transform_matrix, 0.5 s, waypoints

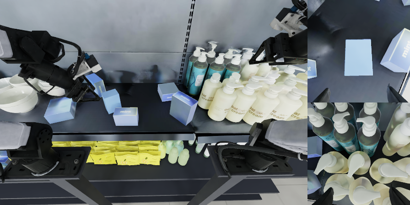R 216 -360 240, 66 11 -75, 8 -99 -8, 71. L 219 216 113, 34 -56 -76, -85 -52 0, 71. Camera -165 3 404, 75 -2 -66, -2 -100 1
right matrix: 0.751 0.078 0.656 0.216 0.007 -0.994 0.111 -0.360 0.660 -0.079 -0.747 0.240; gripper: 0.071
left matrix: 0.395 -0.855 0.337 0.219 -0.649 -0.519 -0.556 0.216 0.650 0.001 -0.760 0.113; gripper: 0.071

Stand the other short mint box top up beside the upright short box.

right matrix: 0.749 0.082 0.657 0.217 0.007 -0.993 0.116 -0.359 0.662 -0.082 -0.745 0.240
left matrix: 0.417 -0.856 0.305 0.230 -0.663 -0.516 -0.542 0.183 0.621 0.024 -0.783 0.057; gripper: 0.072
